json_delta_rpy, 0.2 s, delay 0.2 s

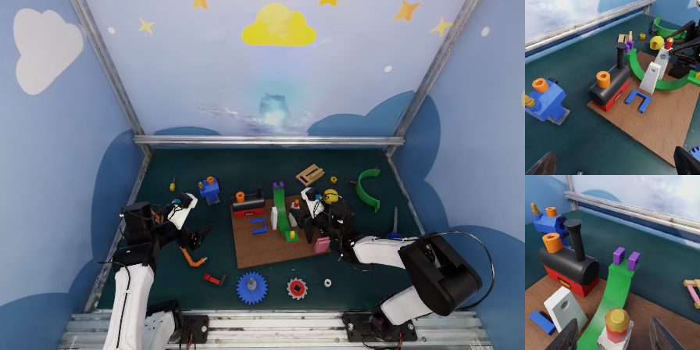R 349 -78 134, 73 63 -27, 65 -76 0, 58. L 258 234 208, 67 -61 -43, -68 -74 0, 95. Camera -132 60 879, 64 -2 -77, -1 -100 2

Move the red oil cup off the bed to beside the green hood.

{"right": {"position": {"x": -0.1, "y": -0.1, "z": -0.4}, "grip": 0.60}}
